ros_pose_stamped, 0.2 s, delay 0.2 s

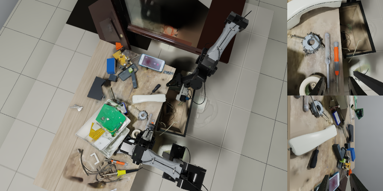R 179 -51 166, 74 39 -54, 58 2 81, 33. L 204 234 90, -4 -61 -79, -100 6 0, 39. Camera 215 264 1153, 8 -21 -97, -94 -34 -1
right_pose: {position: {x: 0.1792, y: -0.0505, z: 0.1657}, orientation: {x: 0.547, y: 0.687, z: 0.438, w: 0.193}}
right_gripper: {position: 0.0325}
left_pose: {position: {x: 0.2040, y: 0.2345, z: 0.0899}, orientation: {x: 0.649, y: -0.690, z: 0.220, w: 0.235}}
left_gripper: {position: 0.0394}

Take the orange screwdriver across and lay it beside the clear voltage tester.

right_pose: {position: {x: 0.1792, y: -0.0505, z: 0.1657}, orientation: {x: 0.547, y: 0.687, z: 0.438, w: 0.192}}
right_gripper: {position: 0.0338}
left_pose: {position: {x: 0.2047, y: 0.2329, z: 0.0907}, orientation: {x: 0.648, y: -0.688, z: 0.224, w: 0.238}}
left_gripper: {position: 0.0397}
